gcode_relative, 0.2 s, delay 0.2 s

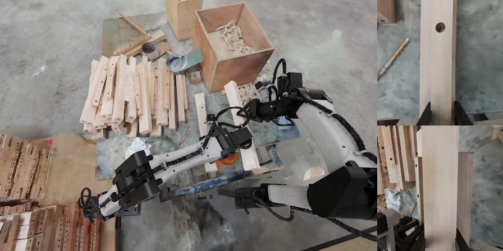R 316 -229 160, 23 59 -77, -1 -79 -61, 28. L 232 -99 74, 38 5 -92, 7 -100 -3, 24. Camera 57 12 735, 36 -4 -93, -5 -100 2

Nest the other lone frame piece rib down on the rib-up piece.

T1 G91 G1 X-0.2 Y0.5 Z-0.2 A0.0 B0.4 C0.1 S0.0
T2 G91 G1 X0.0 Y0.6 Z0.0 A0.2 B0.3 C0.0 S0.0
